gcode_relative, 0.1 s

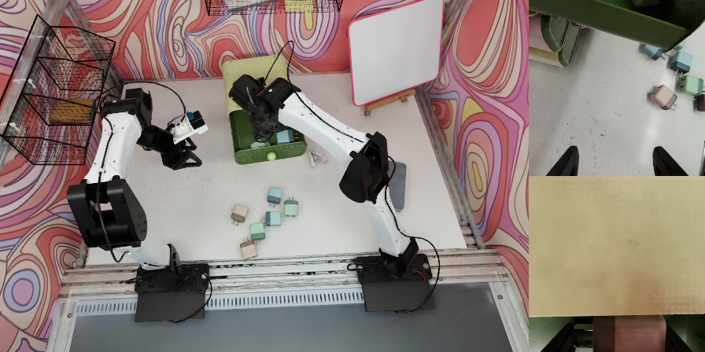R 381 8 183, 47 -10 -88, 17 -96 21, 61. L 287 225 188, 8 -60 -80, -94 -32 14, 58. Camera -188 39 933, 47 0 -88, -4 -100 -2

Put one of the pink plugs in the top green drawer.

T1 G91 G1 X0.0 Y0.0 Z0.0 A-0.2 B0.1 C-0.1 S45.2
T2 G91 G1 X0.0 Y0.0 Z0.0 A0.0 B0.0 C0.0 S57.9
